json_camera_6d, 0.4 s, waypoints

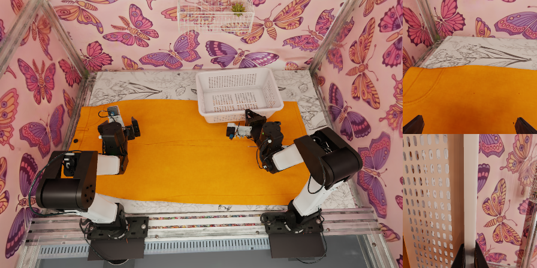R 186 -83 917, -25 -75 61, -4 -62 -78, 11. L -323 -49 916, -24 -62 75, 97 -16 18, 92. Camera 871, 1 -50 -87
{"right": {"position": [0.186, -0.083, 0.917], "rotation": [-0.968, 0.220, -0.124, -0.041, -0.621, -0.783], "gripper": 0.011}, "left": {"position": [-0.323, -0.049, 0.916], "rotation": [-0.012, -0.770, -0.637, 0.971, -0.161, 0.176], "gripper": 0.092}}

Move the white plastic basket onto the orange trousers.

{"right": {"position": [0.106, -0.059, 0.874], "rotation": [-0.979, 0.171, -0.112, 0.008, -0.516, -0.856], "gripper": 0.000}, "left": {"position": [-0.323, -0.049, 0.916], "rotation": [-0.012, -0.770, -0.638, 0.971, -0.161, 0.176], "gripper": 0.092}}
